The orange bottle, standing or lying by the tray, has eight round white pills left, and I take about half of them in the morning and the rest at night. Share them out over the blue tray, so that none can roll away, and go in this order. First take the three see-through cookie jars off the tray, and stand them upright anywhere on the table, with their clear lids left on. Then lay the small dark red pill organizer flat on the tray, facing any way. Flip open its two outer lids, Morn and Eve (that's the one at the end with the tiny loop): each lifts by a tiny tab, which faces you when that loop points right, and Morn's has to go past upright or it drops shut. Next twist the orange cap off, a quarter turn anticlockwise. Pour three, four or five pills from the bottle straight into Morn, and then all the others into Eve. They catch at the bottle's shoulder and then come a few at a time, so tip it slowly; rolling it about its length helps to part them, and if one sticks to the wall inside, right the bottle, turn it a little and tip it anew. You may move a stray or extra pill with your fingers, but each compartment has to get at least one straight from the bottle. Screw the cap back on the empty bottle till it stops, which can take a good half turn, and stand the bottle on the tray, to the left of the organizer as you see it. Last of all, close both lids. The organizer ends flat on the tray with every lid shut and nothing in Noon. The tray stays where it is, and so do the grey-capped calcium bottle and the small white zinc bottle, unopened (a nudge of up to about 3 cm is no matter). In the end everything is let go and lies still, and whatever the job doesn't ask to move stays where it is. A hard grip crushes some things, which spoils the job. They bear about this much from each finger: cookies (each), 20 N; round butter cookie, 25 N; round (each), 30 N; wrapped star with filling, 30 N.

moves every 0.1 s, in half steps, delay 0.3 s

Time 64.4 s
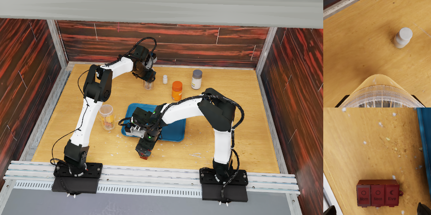C547 R484760429476596511536499593091 L488748539535580549581500442064

R510538499498502494500 L500514496
R512538499498502494500 L500506496
R512538499498502494500
R514540499498502494500
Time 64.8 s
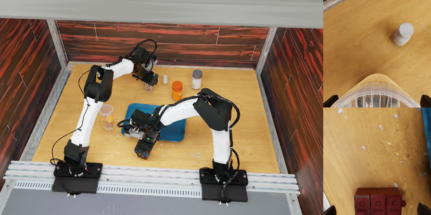C547 R482764429475596511537499593091 L488751539536580548581499441091

R516536497498502492500
R516530497498502492500
R516526497498502494495
R516524497498502494495
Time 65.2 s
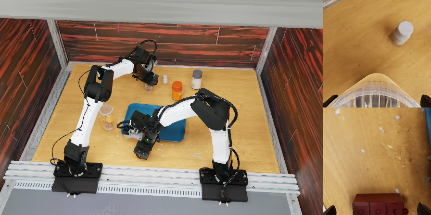C547 R481766430475596511537499593091 L488752539536580547581498441091

R518522497498502494494
R520524497498502492494
R518522497498502492494
R512514499498502494494
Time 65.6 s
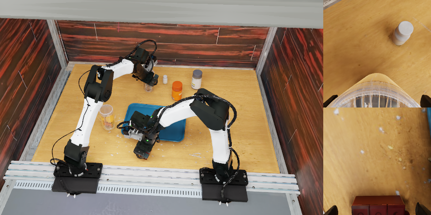C547 R481766430475596511537499593087 L488752539536580547581498441091

R506506502500502498494
R504500502500502500494
R502500500500502500494
R500498500500500500494
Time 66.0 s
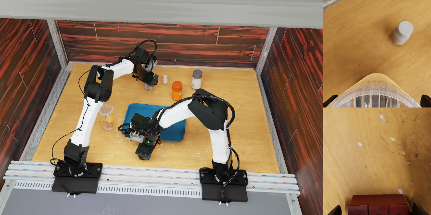C547 R483769429477597510537499593079 L488752539536580547581498441091

R498496502500500500494
R498496502500500500494
R498496500500500500494
R498496500500500500494
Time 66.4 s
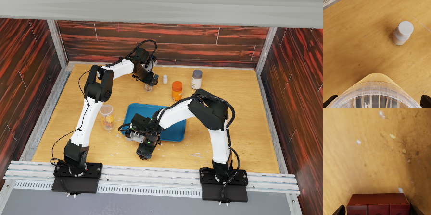C547 R484770429478597510537499593070 L488752539536580547581498441091

R498496500500500500494
R498496502500500500494
R498496500500500500494
R496496500500500502495
